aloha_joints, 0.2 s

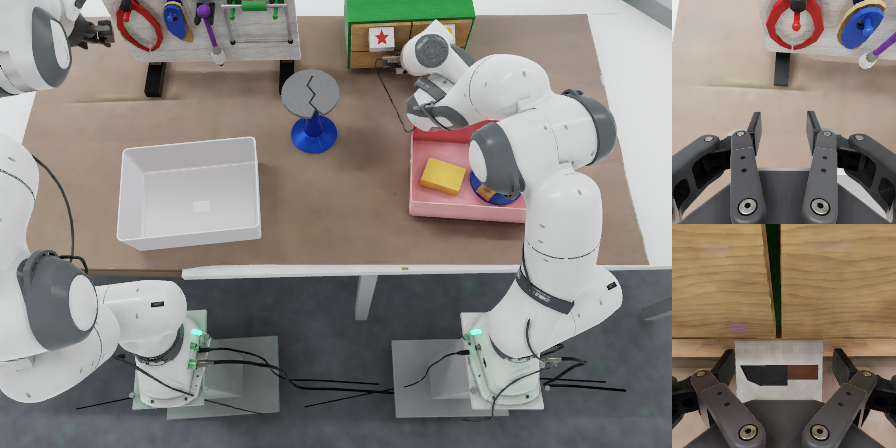R joints 23 29 -11 -110 -34 174 47, 731 -203 39, 61 2 -79, 4 -100 1, 88. L joints 3 -27 1 -128 -2 131 4, 527 482 343, 49 4 -87, 8 -100 0, 44. Camera -192 -12 1110, 38 1 -92, 0 -100 -1
[0.053, -0.479, 0.022, -2.241, -0.027, 2.287, 0.063, 0.50, 0.400, 0.512, -0.195, -1.916, -0.589, 3.030, 0.820, 1.00]

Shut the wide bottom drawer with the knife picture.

[0.053, -0.479, 0.022, -2.241, -0.027, 2.287, 0.063, 0.50, 0.406, 0.510, -0.203, -1.926, -0.597, 3.044, 0.826, 1.00]
